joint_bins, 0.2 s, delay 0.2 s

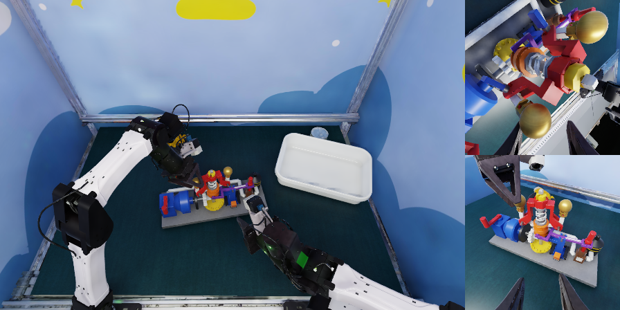R joints 56 43 29 -9 21 9, 212 -98 199, 78 51 -37, 54 -84 -1, 35. L joints -24 116 114 -83 35 -2, 324 54 198, -16 -54 -82, -36 -75 56, 46. Camera -125 -58 883, 64 -1 -77, -1 -100 0

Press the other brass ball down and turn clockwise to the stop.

128 128 128 128 128 128 90 133 129 142 112 126 134 123
